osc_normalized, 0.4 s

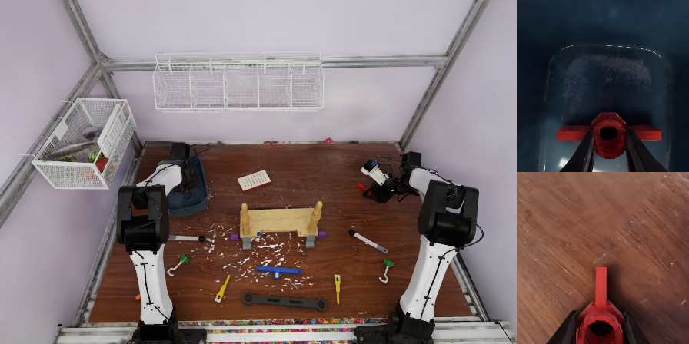R 485 -360 16, 40 40 -82, 69 -72 -1, 38. L 515 333 35, 45 16 -88, 34 -94 0, 30. Camera -121 63 886, 63 -1 -78, -1 -100 0

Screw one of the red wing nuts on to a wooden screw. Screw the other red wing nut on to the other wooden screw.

[-0.022, 0.169, 0.460, 0.012, 0.005, 0.095, 0.47, -0.011, -0.088, 0.458, 0.001, 0.005, -0.035, 0.61]
